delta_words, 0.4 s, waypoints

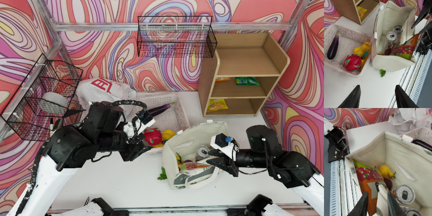R 166 602 279, -79 55 27, 33 1 94, 26. L -63 519 297, 60 70 39, 54 0 -84, 50. Camera 872, -1 76 65, 100 1 0

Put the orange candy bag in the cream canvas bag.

R right 19 up 33 away 5 cw 4 tipright 1 open 1 L left 1 up 2 near 2 tipaway 0 close 1
